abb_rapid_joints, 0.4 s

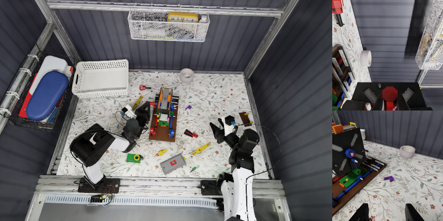R joints -18 37 21 -4 -44 -15, 271 -262 199, 84 48 -25, 49 -87 0, 46. L joints -38 105 31 74 -20 -88, 390 78 153, 96 -29 1, -1 0 100, 16. Camera -100 -15 981, 48 -1 -88, 2 -100 2
T_ROB_R: MoveAbsJ [-17.7,37.4,21.3,-4.3,-44.4,-14.9], vmax, fine, tool0;
T_ROB_R: g_MoveTo 45.7;
T_ROB_L: MoveAbsJ [-37.6,105.1,31.5,74.2,-19.7,-88.4], vmax, fine, tool0;
T_ROB_L: g_MoveTo 16.4;

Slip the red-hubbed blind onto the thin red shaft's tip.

T_ROB_R: g_MoveTo 45.2;
T_ROB_L: MoveAbsJ [-39.8,106.1,33.4,73.0,-22.1,-88.9], vmax, fine, tool0;
T_ROB_L: g_MoveTo 0.0;
